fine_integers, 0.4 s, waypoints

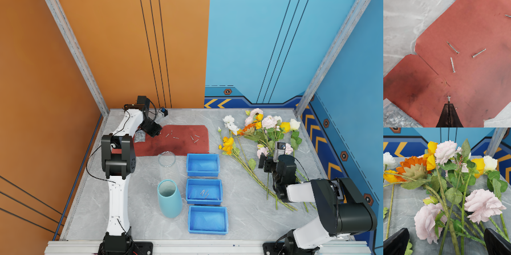R 380 -314 84, 90 -14 -41, -13 -99 6, 94. L 528 237 62, 24 -28 -93, -70 -72 4, 1. Camera -121 55 900, 63 1 -77, 0 -100 -1
37966,-31365,8354,25452,-1132,16310,9400,52786,23733,6173,27113,-10868,5015,122

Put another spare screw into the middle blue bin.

37975,-31362,8369,25448,-1132,16317,9400,53200,23854,9134,26983,-11107,5904,0
